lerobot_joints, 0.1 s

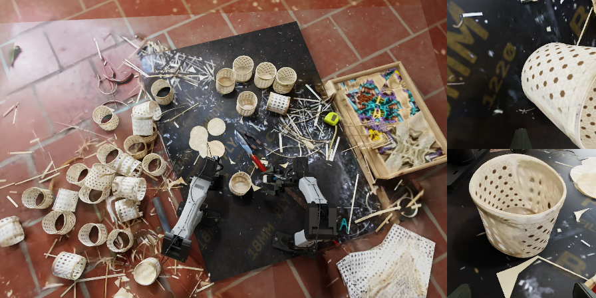R joints 16 100 50 -38 -60 -90, 223 -16 76, -22 84 -49, 96 28 4, 82. L joints -2 51 37 -62 19 -17, 159 170 97, 21 -33 -92, 18 -91 37, 0. Camera -30 97 1423, 25 8 -96, 29 -96 0
{"right_j1.pos": 15.9, "right_j2.pos": 99.6, "right_j3.pos": 49.7, "right_j4.pos": -38.2, "right_j5.pos": -60.1, "right_j6.pos": -90.3, "right_grip.pos": 89, "left_j1.pos": -2.2, "left_j2.pos": 51.4, "left_j3.pos": 36.7, "left_j4.pos": -61.8, "left_j5.pos": 18.9, "left_j6.pos": -17.2, "left_grip.pos": 0}

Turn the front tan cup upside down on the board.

{"right_j1.pos": 18.3, "right_j2.pos": 99.4, "right_j3.pos": 47.7, "right_j4.pos": -34.7, "right_j5.pos": -61.9, "right_j6.pos": -84.1, "right_grip.pos": 89, "left_j1.pos": -2.2, "left_j2.pos": 51.3, "left_j3.pos": 36.7, "left_j4.pos": -61.8, "left_j5.pos": 18.9, "left_j6.pos": -17.2, "left_grip.pos": 0}
